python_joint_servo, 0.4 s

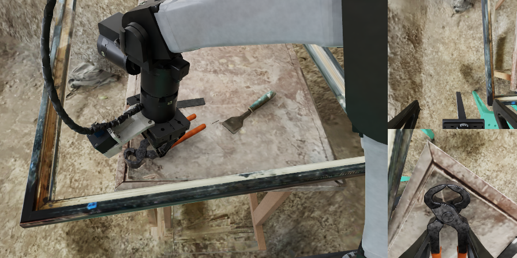R joints 46 120 90 -60 -8 -73, 258 -10 31, -10 10 -99, 87 49 -4, 42. L joints 12 78 98 -85 6 10, 274 354 294, 44 0 -90, 1 -100 1, 93. Camera -16 -19 468, 56 -13 -82, -13 -99 6
right.servo_j([0.799, 2.097, 1.576, -1.047, -0.142, -1.275])
right.gripper.move(0.042)
left.servo_j([0.216, 1.357, 1.707, -1.480, 0.100, 0.182])
left.gripper.move(0.093)

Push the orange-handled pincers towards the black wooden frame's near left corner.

right.servo_j([0.800, 2.103, 1.521, -0.957, -0.158, -1.305])
right.gripper.move(0.027)
